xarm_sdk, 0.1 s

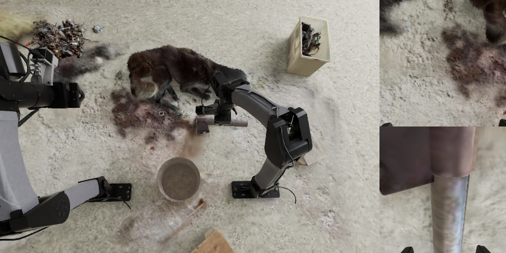R 310 -172 51, -2 0 -100, 100 -6 -2, 55. L 278 352 319, 50 0 -87, 1 -100 0, 92. Camera -8 1 818, 34 -4 -94, -2 -100 4
right.set_servo_cartesian([309.7, -172.5, 51.1, -178.9, 0.2, 86.4])
right.set_gripper_position(508)
left.set_servo_cartesian([277.5, 352.2, 319.2, 179.9, -29.7, 0.4])
left.set_gripper_position(850)

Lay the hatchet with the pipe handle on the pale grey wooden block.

right.set_servo_cartesian([310.7, -181.9, 59.2, -180.3, -0.5, 85.7])
right.set_gripper_position(496)
